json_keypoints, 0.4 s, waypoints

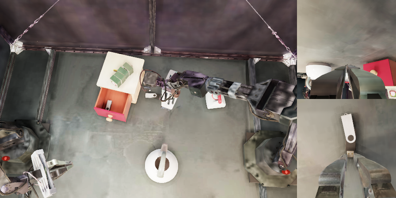R 222 -57 23, 5 29 -96, 98 -19 -1, 11. L -69 260 80, 35 -62 -71, 87 49 0, 0. Camera -161 -22 1037, 34 2 -94, 5 -100 0
{"right": {"points": [216.1, -92.5, 137.7, 206.8, -54.5, 23.2, 237.4, -60.3, 23.0]}, "left": {"points": [-110.8, 334.5, 165.0, -60.6, 265.4, 80.1, -78.0, 255.6, 80.2]}}

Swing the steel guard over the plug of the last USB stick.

{"right": {"points": [153.9, -81.5, 188.6, 141.3, -43.3, 75.1, 161.2, -42.0, 75.1]}, "left": {"points": [-110.7, 334.5, 165.0, -60.5, 265.4, 80.1, -77.9, 255.5, 80.2]}}
